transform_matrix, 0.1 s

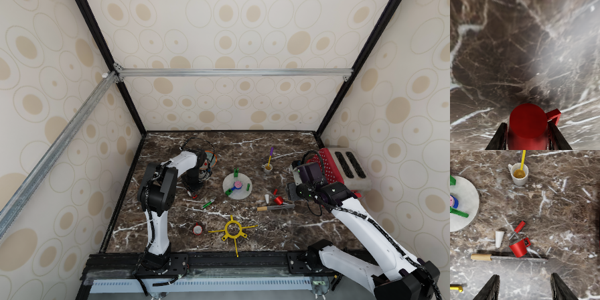R 245 -235 176, 53 7 -85, 13 -99 0, 52. L 309 217 32, -16 15 -97, -74 -67 2, 38. Camera -120 66 885, 63 -2 -77, -2 -100 1
right matrix: 0.839 0.129 0.529 0.245 0.109 -0.992 0.069 -0.235 0.534 0.000 -0.846 0.176; gripper: 0.052
left matrix: 0.647 -0.745 -0.162 0.309 -0.729 -0.667 0.154 0.217 -0.223 0.018 -0.975 0.032; gripper: 0.038

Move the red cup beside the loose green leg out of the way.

right matrix: 0.840 0.129 0.527 0.245 0.109 -0.992 0.068 -0.235 0.532 0.000 -0.847 0.176; gripper: 0.050
left matrix: 0.652 -0.745 -0.141 0.312 -0.729 -0.667 0.154 0.218 -0.209 0.002 -0.978 0.025; gripper: 0.031
